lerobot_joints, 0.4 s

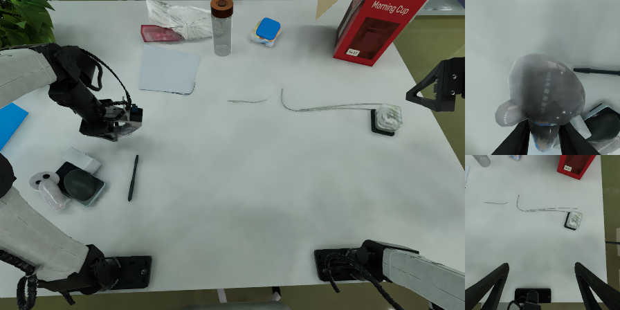R joints -12 76 99 -83 -5 -11, 277 -351 317, 51 -1 -86, 1 -100 2, 94. L joints 6 116 90 -66 0 90, 369 349 60, -4 -1 -100, -99 -10 4, 37. Camera 67 10 559, 40 -3 -91, -3 -100 1
{"right_j1.pos": -11.7, "right_j2.pos": 76.1, "right_j3.pos": 99.0, "right_j4.pos": -82.7, "right_j5.pos": -5.2, "right_j6.pos": -11.3, "right_grip.pos": 100, "left_j1.pos": 6.0, "left_j2.pos": 116.0, "left_j3.pos": 89.8, "left_j4.pos": -66.3, "left_j5.pos": 0.0, "left_j6.pos": 90.2, "left_grip.pos": 39}

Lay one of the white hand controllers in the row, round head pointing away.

{"right_j1.pos": -11.7, "right_j2.pos": 76.1, "right_j3.pos": 99.0, "right_j4.pos": -82.7, "right_j5.pos": -5.2, "right_j6.pos": -11.3, "right_grip.pos": 100, "left_j1.pos": 6.2, "left_j2.pos": 113.6, "left_j3.pos": 91.5, "left_j4.pos": -68.7, "left_j5.pos": -0.2, "left_j6.pos": 89.9, "left_grip.pos": 22}
